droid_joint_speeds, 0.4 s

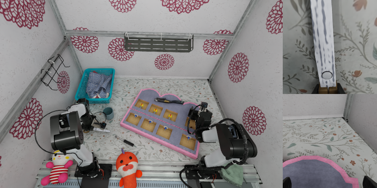R joints 0 91 15 58 16 2, 368 -354 99, 92 -28 -26, -27 -96 6, 92. L joints 16 96 53 -48 0 115, 252 378 22, -1 0 -100, -99 16 1, 21. Camera -147 49 876, 64 0 -77, 1 -100 1

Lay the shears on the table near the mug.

[0.00, 0.00, 0.00, 0.00, 0.00, 0.00, 0.00, 0.00, 0.00, 0.01, 0.00, 0.00, 0.00, 0.88]
